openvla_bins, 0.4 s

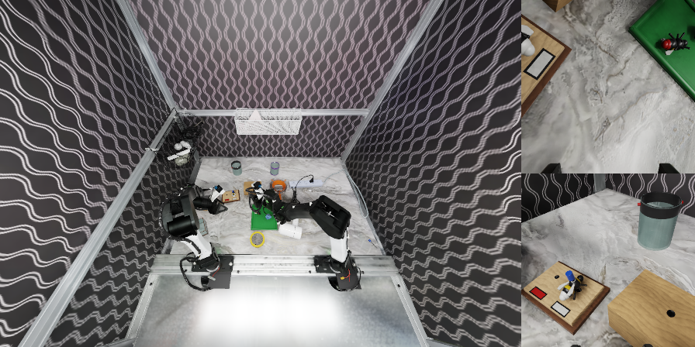R -48 112 895, -68 -33 66, 71 -52 48, 36. L -214 193 893, 73 28 62, 55 30 -78, 58. Camera 887, -1 -63 -78

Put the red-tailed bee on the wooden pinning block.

163 132 117 118 141 135 98 161 141 110 138 110 128 162
